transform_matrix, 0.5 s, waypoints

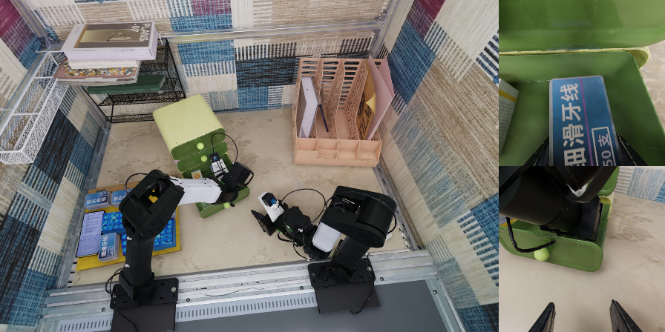R 224 -74 67, 73 60 -33, 64 -77 0, 50. L 384 49 29, 74 15 -66, 28 -96 10, 55. Camera -150 -21 901, 55 -3 -84, -10 -100 -2
right matrix: 0.251 0.637 0.729 0.224 0.207 -0.771 0.603 -0.074 0.946 0.000 -0.325 0.067; gripper: 0.050
left matrix: 0.613 0.276 0.740 0.384 0.254 -0.956 0.146 0.049 0.748 0.098 -0.656 0.029; gripper: 0.055

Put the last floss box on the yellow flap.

right matrix: 0.251 0.637 0.729 0.224 0.208 -0.771 0.602 -0.075 0.946 0.000 -0.325 0.067
left matrix: 0.620 0.280 0.733 0.355 0.249 -0.956 0.154 0.042 0.744 0.087 -0.663 0.075; gripper: 0.014
